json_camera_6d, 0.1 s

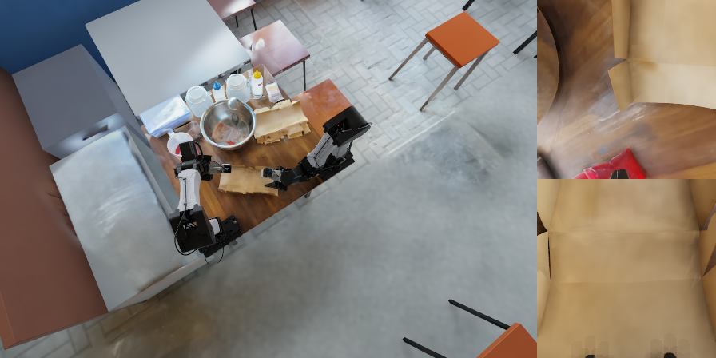R -3 10 1164, -78 14 61, 7 -95 31, 41. L -248 -55 1104, 17 -11 98, -5 99 13, 0. Camera 1128, 0 -30 -95
{"right": {"position": [-0.003, 0.010, 1.164], "rotation": [-0.621, -0.282, -0.731, 0.067, -0.949, 0.309], "gripper": 0.041}, "left": {"position": [-0.248, -0.055, 1.104], "rotation": [0.983, 0.075, -0.167, -0.055, 0.991, 0.125], "gripper": 0.000}}

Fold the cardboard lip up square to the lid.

{"right": {"position": [0.002, 0.010, 1.171], "rotation": [-0.644, -0.264, -0.718, 0.061, -0.953, 0.296], "gripper": 0.040}, "left": {"position": [-0.251, -0.079, 1.117], "rotation": [0.978, 0.102, -0.182, -0.047, 0.958, 0.284], "gripper": 0.000}}
